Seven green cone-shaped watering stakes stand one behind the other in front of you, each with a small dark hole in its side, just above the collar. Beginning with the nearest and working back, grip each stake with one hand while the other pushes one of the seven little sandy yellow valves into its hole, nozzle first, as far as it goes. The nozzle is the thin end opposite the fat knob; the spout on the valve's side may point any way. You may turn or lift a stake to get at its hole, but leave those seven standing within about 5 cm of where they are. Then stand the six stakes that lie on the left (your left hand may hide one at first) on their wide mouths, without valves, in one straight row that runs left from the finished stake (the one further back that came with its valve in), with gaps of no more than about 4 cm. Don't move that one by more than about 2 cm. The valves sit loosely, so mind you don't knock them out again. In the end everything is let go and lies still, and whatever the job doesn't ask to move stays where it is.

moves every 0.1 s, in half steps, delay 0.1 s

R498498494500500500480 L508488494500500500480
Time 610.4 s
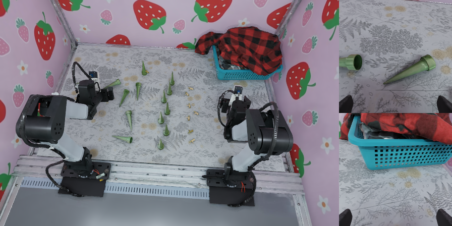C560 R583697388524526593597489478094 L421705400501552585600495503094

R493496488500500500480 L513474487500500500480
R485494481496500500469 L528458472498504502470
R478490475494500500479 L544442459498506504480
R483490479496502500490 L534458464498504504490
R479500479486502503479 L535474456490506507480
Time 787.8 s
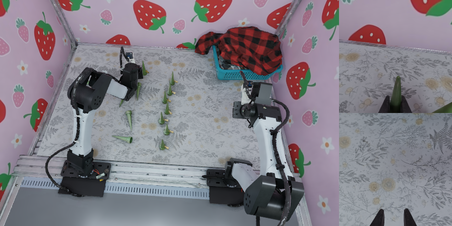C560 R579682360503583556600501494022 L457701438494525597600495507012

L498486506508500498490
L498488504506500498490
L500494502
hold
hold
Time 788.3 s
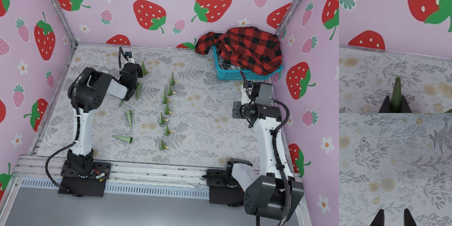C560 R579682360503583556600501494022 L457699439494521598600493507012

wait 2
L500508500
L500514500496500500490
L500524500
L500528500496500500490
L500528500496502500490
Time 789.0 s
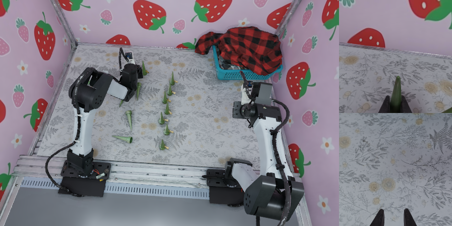C560 R579682360503583556600501494022 L457702439494523597600494507012

L500522500
L500508500
hold
hold
hold
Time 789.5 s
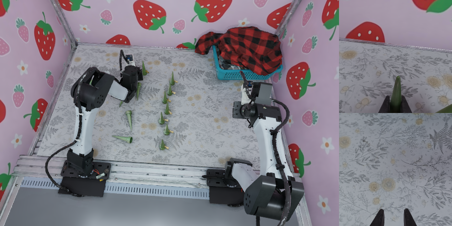C560 R579682360503583556600501494022 L457705439495524597600494506012

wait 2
L500502500498500500519
L500502500498500500519
L501494490498500500515
L501488478
L499470458498498498500
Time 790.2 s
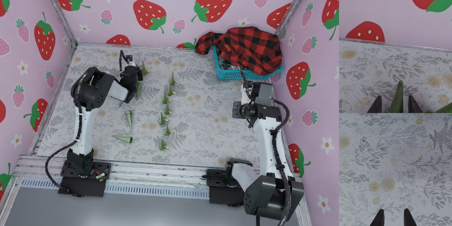C560 R579682360503583556600501494022 L457707437495526596600495506030

L497444444
L479414443499490486500
L465410446493484476500
L468434464493484480500
L454462469483480477500
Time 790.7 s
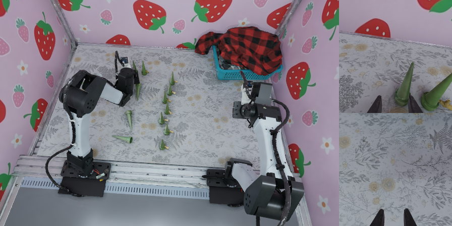C560 R579682360503583556600501494022 L453697427494529596599488510030

L440490468470476474500
L422498465462472468500
L420488465464472464500
L428490468464472462500
L436492472462474460500
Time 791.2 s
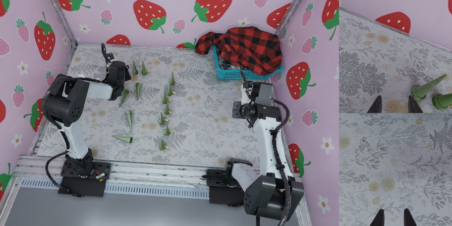C560 R579682360503583556600501494022 L439696422485547587592475529030

L441490477462474460500
L441488477463474458500
L442488475463474458500
L444490473464474460500
L448488473464476460500
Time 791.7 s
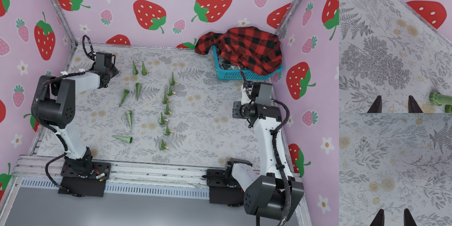C560 R579682360503583556600501494022 L425696421484568572577463552030

L452490473464476460500
L454496473461476458500
L456508471457476458500
L458522468453476459500
L460526464451476459500
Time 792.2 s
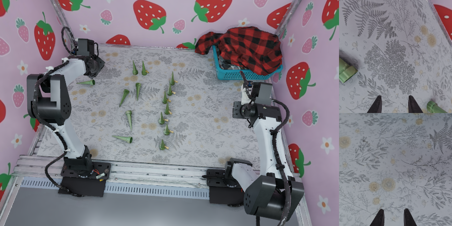C560 R579682360503583556600501494022 L413693422492582557557457570030

L464524464453476459500
L468518464453476457500
L470516464453476457500
L472516462453476457500
L475518457453476457500
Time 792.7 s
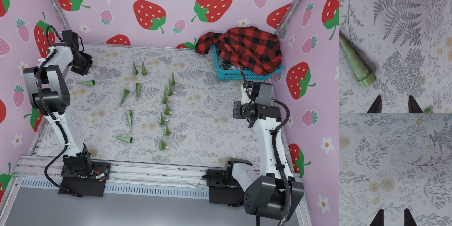C560 R579682360503583556600501494022 L401696423504592539534462586030

L479520455451476455500
L483520455451476455500
L487518455451476455500
L503512450460482464500
L511510449462484468500
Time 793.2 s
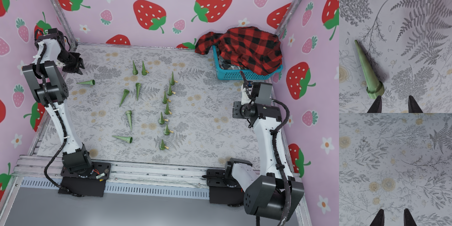C560 R579682360503583556600501494022 L393701424519595524515473595030

L517506451466488472500
L512506463470488474500
L510508461471488478500
L510508459473490482500
L514508461477492483500
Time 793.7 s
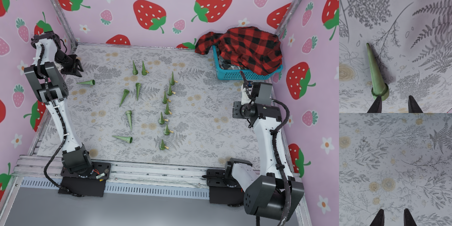C560 R579682360503583556600501494022 L391704423529595516506482598030

L518506465479494485500
L518506469481494487500
L516504469481496489500
L514498469483496489500
L514494471485496491500
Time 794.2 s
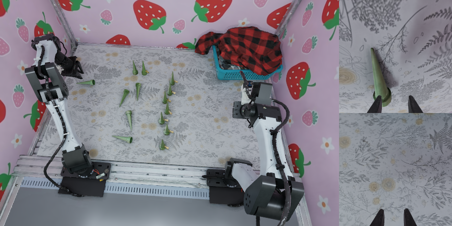C560 R579682360503583556600501494022 L391707422531594513504485599030

L514492471485496491500
L514492471485496491500
L514492471485496491500
L512492473488498493500
L511494477488498495500
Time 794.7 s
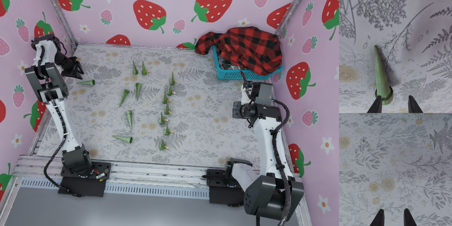C560 R579682360503583556600501494022 L391706421533594512502487599030

L509498481490498497500
L505498488494500496500
L504502492
L502502496
hold
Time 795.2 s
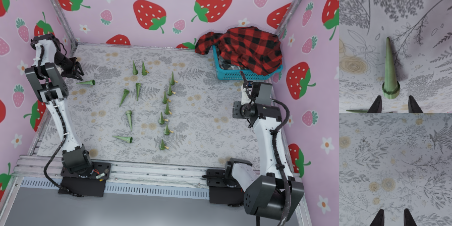C560 R579682360503583556600501494022 L392705418535593508501491600030

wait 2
L498506502
L498512502
L500522500
L500532498500500502500
L500544494
L498544498502500504500
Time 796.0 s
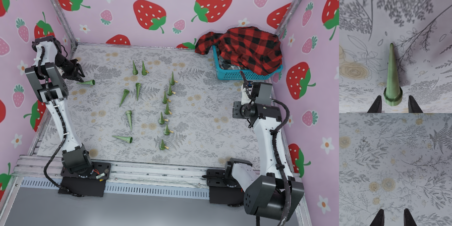C560 R579682360503583556600501494022 L393710417536593506501493600030

L496536502506500506500
L494530506506500508500
L493516510508500508500
L493510510508500508500
L494508508506500508500
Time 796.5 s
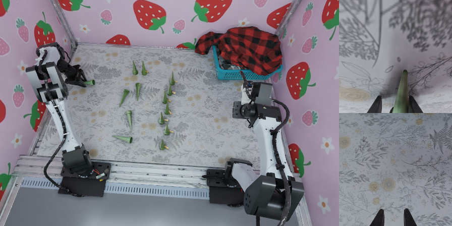C560 R579682360503583556600501494022 L393716416537593505501494600030

L494508508506500508500
L494508508504500508500
L494508508504500508500
L492508508504500508500
L492508508504500508500
L492510508504500508470
L494510508504502506470
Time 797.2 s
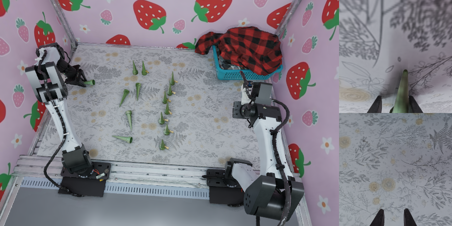C560 R579682360503583556600501494022 L393716416536593506500494600014

L493500510506502506487
L493490510504502506487
L495466510506502506487
L495442510506502506490
L501414512511506511490
L513392513515510513490
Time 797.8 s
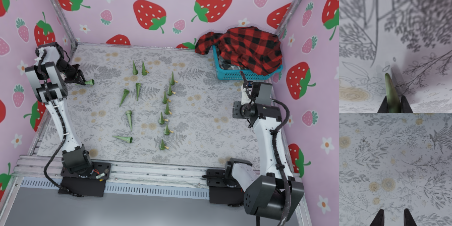C560 R579682360503583556600501494022 L391713418533594508501491600014

L528396506517516517490
L541394510523520521490
L539408512525522521490
L531430508523520519490
L512456507517514513490
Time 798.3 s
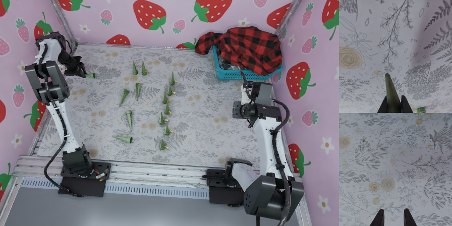C560 R579682360503583556600501494022 L398701419526596515511482598014

L504470504511508509490
L500470504508506508490
L500468502506504506490
L502468500506504504490
L504466500506504504490
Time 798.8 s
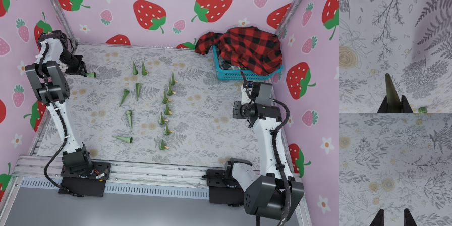C560 R579682360503583556600501494022 L398702420523596516513481597014

L504468500506504504490
L504470500506504502490
L504482498
L502496498
L502504498
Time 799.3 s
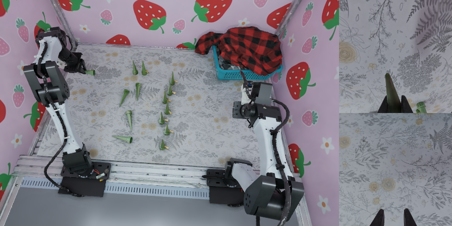C560 R579682360503583556600501494022 L398697420522596519516478596014

L502504500
L502504500
L500504502
L500504502
L500504502
L500504502
L500504502
L500504502
L512496507502502502490
L525488513504504504490
L539480520511512511490
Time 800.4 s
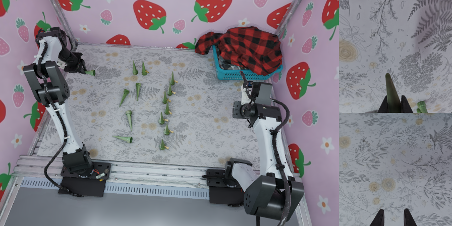C560 R579682360503583556600501494022 L399697420522596518516478596014

L546472525519518521490
L542468528528522528490
L536464526534526534490
L528464530538526536490
L524468537540528538490
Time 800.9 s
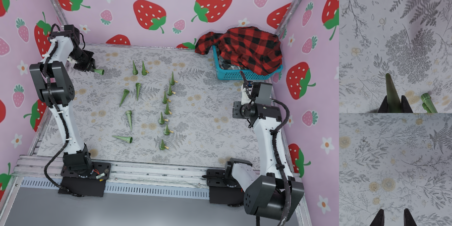C560 R579682360503583556600501494022 L412694422515596526535471589014

L524474541542528538490
L525476543542528538490
L525476545544528539490
L523472547546530539490
L523468549548530539490
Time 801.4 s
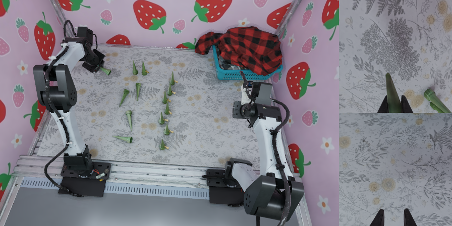C560 R579682360503583556600501494022 L420695424505592539556465575014

L523466551550530539490
L525466553550528539490
L527464552550528537490
L527464552552528537490
L525460551552528537490
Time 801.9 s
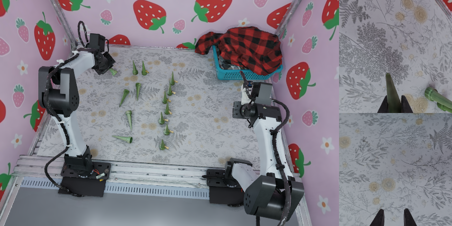C560 R579682360503583556600501494022 L429697428499582557580466550014

L525460551554528537490
L527456552554530537490
L529454550556530537490
L529454550556530535490
L529458548556528535490
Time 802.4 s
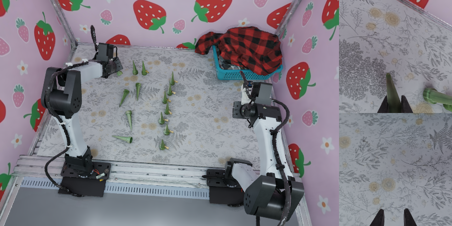C560 R579682360503583556600501494022 L435700432499571571593474527014

L529462548556528535490
L529472544556528535490
L529488542552530535490
L524502537550530533490
L526504533550530533490
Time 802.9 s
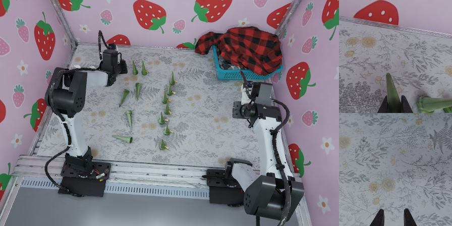C560 R579682360503583556600501494022 L441701437505551586600491499014

L524508529548528527490
L522510525543524523490
L515508519537516514490
L509506513529510508490
L502506506520504503490
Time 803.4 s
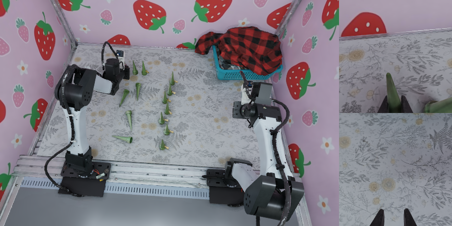C560 R579682360503583556600501494022 L444707441512537592599506485014

L500506502512502501490
L498506498510500501490
L496506496508500502490
L496506496508500500490
L496506498506498500490
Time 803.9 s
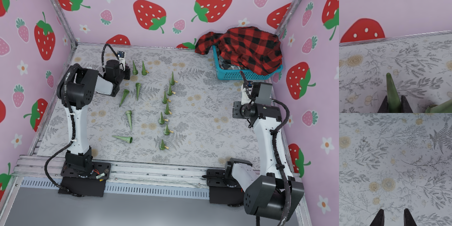C560 R579682360503583556600501494022 L445707441513534593598507484014

L496506498
L496506498
L496506498502498500517
L498508498500500500517
L495498488498500500515
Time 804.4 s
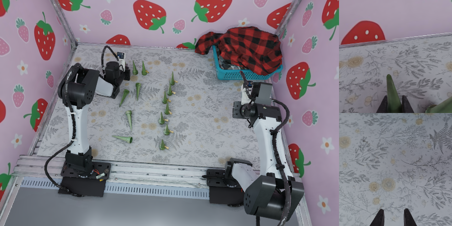C560 R579682360503583556600501494022 L445709440513533594598507484030

L495474480
L496450458
L497420444508498498500
L498404462512496495500
L504402462510492491500
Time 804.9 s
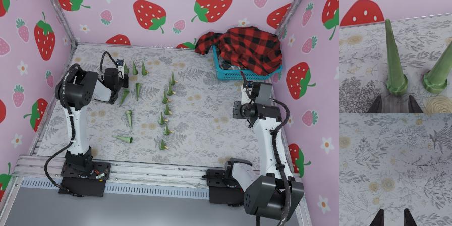C560 R579682360503583556600501494022 L443710430512538592598508484030

L505420450501488488500
L500444440495486488500
L500448434489480483500
L496450430483474477500
L494456440483476479500
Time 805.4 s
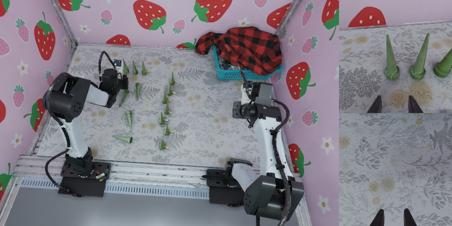C560 R579682360503583556600501494022 L445703420509541591599503488030

L492460434479472477500
L489472424472468476500
L490484432475472479500
L489484424473470480500
L485488417469466478500
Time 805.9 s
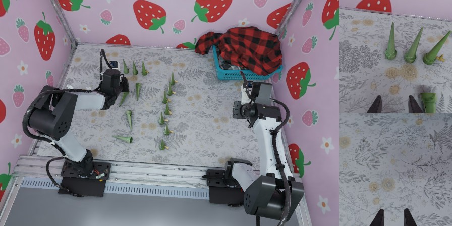C560 R579682360503583556600501494022 L446697407503553585599489503030

L486490433475472481500
L486484429473470480500
L485486421469466478500
L491480408464464474500
L495466410466460472500
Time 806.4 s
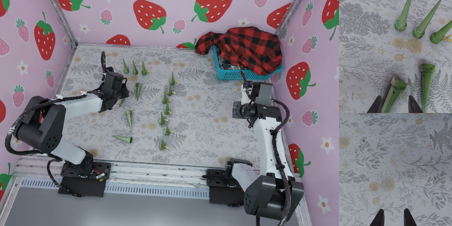C560 R579682360503583556600501494022 L446698391499570572596480521030

L491466412466458472500
L489476409462458474500
L486482403460458474500
L490484402458458472500
L494482404460460470500
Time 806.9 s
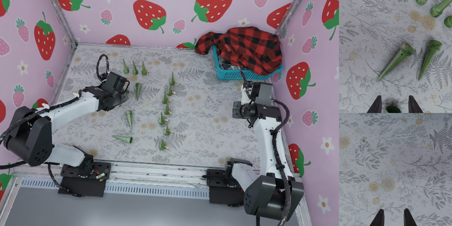C560 R579682360503583556600501494022 L447695378497582557586473543030

L496482404460460470500
L496484404458460470500
L498484406458460470500
L501486408458462470500
L501486408458462470500
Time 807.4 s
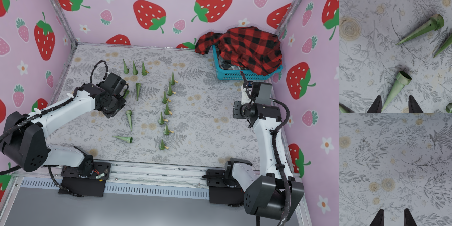C560 R579682360503583556600501494022 L448696364502594535569473567030

L501488410458462470500
L501490412458462470500
L499496416456462471500
L497504414454462473500
L495516414452462473500
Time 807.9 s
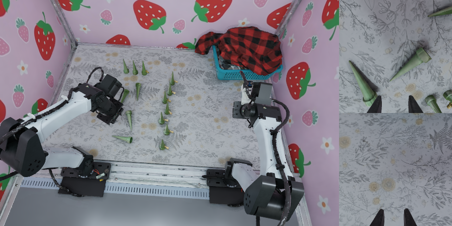C560 R579682360503583556600501494022 L450696352517598514547479586030

L497520416452464475500
L498510432463472480500
L501508444471478484500
L499508454475482487500
L498510458477484489500
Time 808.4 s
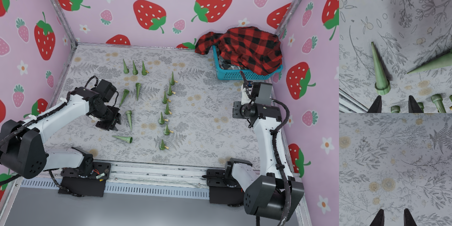C560 R579682360503583556600501494022 L449701344527596499532492594030

L498508464479486491500
L498508470484488493500
L498510474486490495500
L497512476486492497500
L497510478488492497500
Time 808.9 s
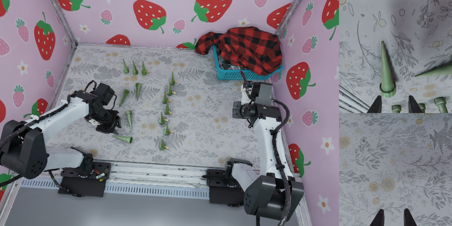C560 R579682360503583556600501494022 L450704342530595496529494596030

L495506478488492499500
L495500478488494499500
L495496478488494499500
L495496478488494499500
L495494476488494501500
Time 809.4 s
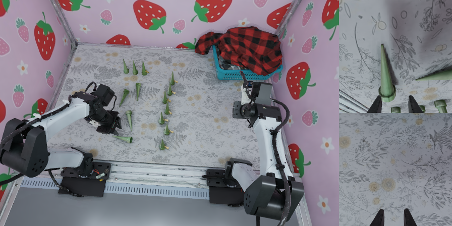C560 R579682360503583556600501494022 L450705342532595496527495596030

L495494476488494501500
L495496476490496501500
L495494482492496500500
L495494486
L498496492
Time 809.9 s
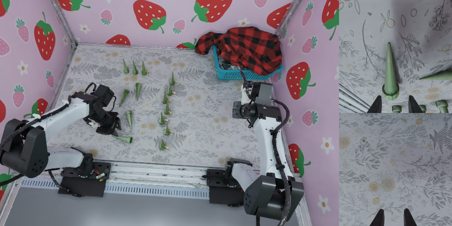C560 R579682360503583556600501494022 L449705340532594493525498597030

hold
hold
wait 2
L502506502
L502512502
L506524500
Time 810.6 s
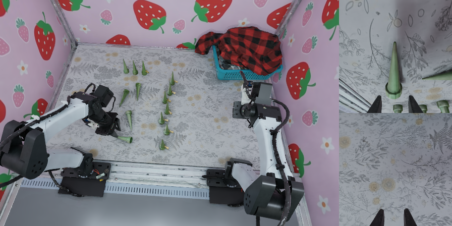C560 R579682360503583556600501494022 L449705339532594492525500597030

L508534498
L510544499
L514548501500502500500
L512546505
L511542511
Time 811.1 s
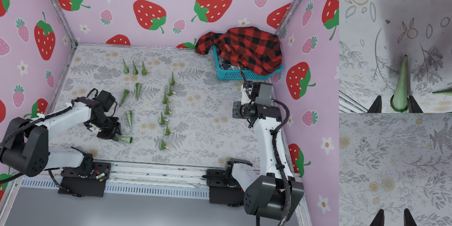C560 R579682360503583556600501494022 L449712337531595490524503597030

L509534512506502498500
L507528510506502498500
L507518510
L507510510
L506508508
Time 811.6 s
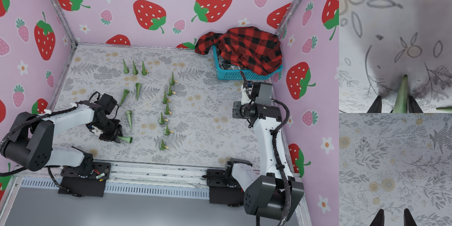C560 R579682360503583556600501494022 L450716337532594491524501597030

L504508506
L502508502
L502508502
L502508502500502500470
L502510500500502500470
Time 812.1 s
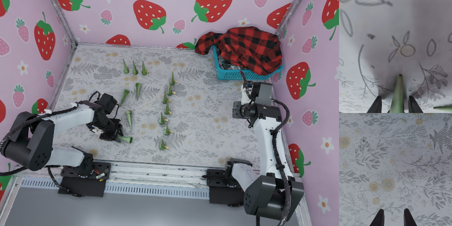C560 R579682360503583556600501494022 L451716339533594493524499597013

L500498496498502502488
L498486494498502502488
L498460496498502504488
L498434498
L497426516504504504490
